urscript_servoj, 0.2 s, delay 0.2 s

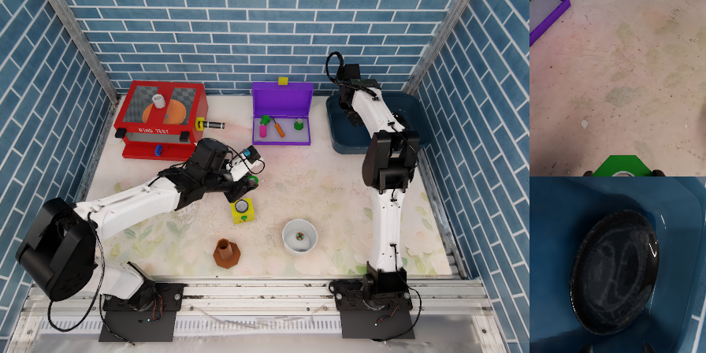R joints 5 140 128 -57 43 -23, 553 -382 110, 31 -65 -69, 18 -67 72, 27. L joints -37 84 50 -9 17 14, 287 22 131, 37 -66 -66, -87 -50 1, 33. Camera -118 -8 833, 51 -1 -86, -1 -100 1
servoj([0.0809, 2.4386, 2.2414, -0.9958, 0.7442, -0.3945]) # right
rq_move(180) # right
servoj([-0.6425, 1.4605, 0.8715, -0.1551, 0.2961, 0.2524]) # left
rq_move(164) # left

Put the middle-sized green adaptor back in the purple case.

servoj([0.0854, 2.2525, 2.0797, -0.8521, 0.6196, -0.3616]) # right
rq_move(151) # right
servoj([-0.6396, 1.6901, 1.0798, -0.0890, 0.2484, 0.2096]) # left
rq_move(255) # left
